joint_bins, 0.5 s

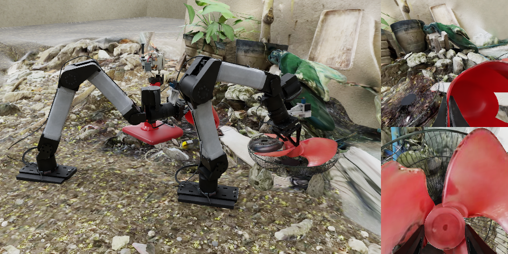R joints -52 75 59 -49 12 2, 162 -561 147, 10 -46 -88, -85 -51 16, 57. L joints -63 115 62 53 -18 8, 302 -180 202, 70 -71 0, -70 -69 -15, 5. Camera -841 -418 622, 89 19 -41, 21 -98 0

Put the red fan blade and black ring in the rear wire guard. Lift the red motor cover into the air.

128 128 117 140 128 128 46 130 142 141 138 122 114 0
